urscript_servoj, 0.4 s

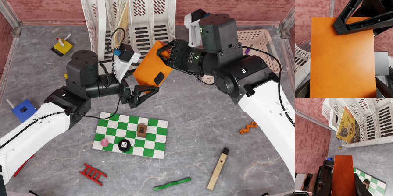R joints 27 92 93 -37 -20 43, 386 -45 308, 53 64 -56, 14 -72 -68, 32. L joints -25 90 60 10 41 -1, 349 2 248, 33 -91 -26, -89 -39 25, 92. Camera 12 -6 847, 42 1 -91, 2 -100 -1
servoj([0.4671, 1.6055, 1.6148, -0.6373, -0.3439, 0.7440]) # right
rq_move(168) # right
servoj([-0.4423, 1.5657, 1.0493, 0.1723, 0.7193, -0.0217]) # left
rq_move(6) # left

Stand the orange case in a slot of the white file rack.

servoj([0.4415, 1.9444, 2.1146, -0.9754, -0.0493, 0.4975]) # right
rq_move(255) # right
servoj([-0.3481, 1.4501, 0.9864, 0.0918, 0.7954, 0.0170]) # left
rq_move(0) # left
